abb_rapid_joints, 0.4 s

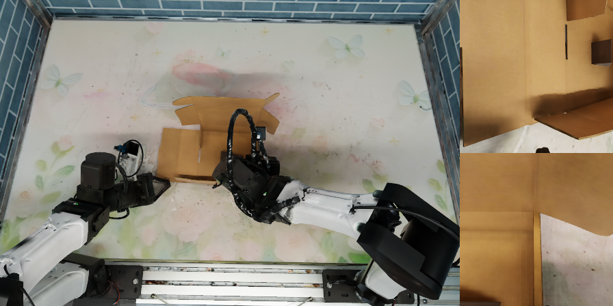R joints 57 101 50 -9 42 46, 296 -54 48, 76 -5 -65, -4 -100 3, 7. L joints -11 67 14 3 35 -29, 223 167 35, 40 -66 -64, -3 -70 71, 0. Camera 0 9 839, 36 0 -93, 2 -100 0
T_ROB_R: MoveAbsJ [57.4,101.4,50.3,-8.8,42.0,46.0], vmax, fine, tool0;
T_ROB_R: g_MoveTo 6.5;
T_ROB_L: MoveAbsJ [-10.7,67.3,13.8,2.8,35.2,-29.5], vmax, fine, tool0;
T_ROB_L: g_MoveTo 0.0;

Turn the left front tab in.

T_ROB_R: g_MoveTo 1.5;
T_ROB_L: MoveAbsJ [-19.7,67.0,13.0,5.7,29.9,-36.8], vmax, fine, tool0;
